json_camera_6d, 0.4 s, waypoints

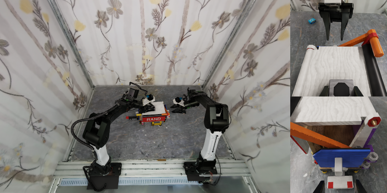R 215 102 922, -86 36 35, -7 -77 63, 38. L 52 82 854, 87 25 42, 8 77 -64, 31. Camera 893, 1 -64 -77
{"right": {"position": [0.215, 0.102, 0.922], "rotation": [-0.503, -0.522, -0.689, -0.066, -0.771, 0.633], "gripper": 0.038}, "left": {"position": [0.052, 0.082, 0.854], "rotation": [0.484, -0.591, -0.646, 0.085, 0.766, -0.637], "gripper": 0.031}}

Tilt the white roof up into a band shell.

{"right": {"position": [0.215, 0.101, 0.922], "rotation": [-0.503, -0.526, -0.686, -0.061, -0.770, 0.635], "gripper": 0.038}, "left": {"position": [0.052, 0.081, 0.851], "rotation": [0.480, -0.592, -0.647, 0.079, 0.764, -0.641], "gripper": 0.026}}
